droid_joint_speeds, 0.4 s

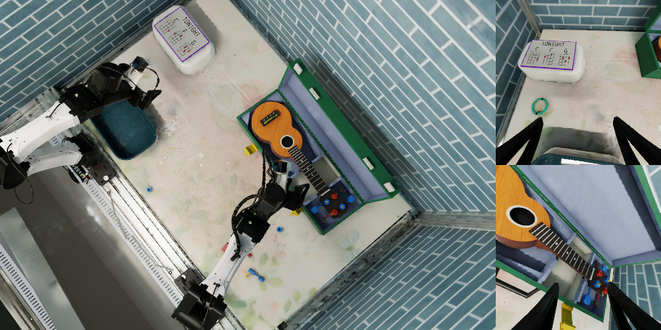R joints 16 98 64 0 17 -37, 478 -217 157, 83 -6 -56, 37 -70 62, 64. L joints 6 62 43 -24 2 1, 321 331 166, 72 4 -69, 6 -100 0, 94. Camera 307 -181 1269, 8 10 -99, 77 -64 0

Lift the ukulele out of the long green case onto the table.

[0.10, 0.95, 1.56, -1.26, -0.07, -0.73, 0.32, 0.06, 0.04, 0.35, -0.58, -0.01, -0.01, 0.00]
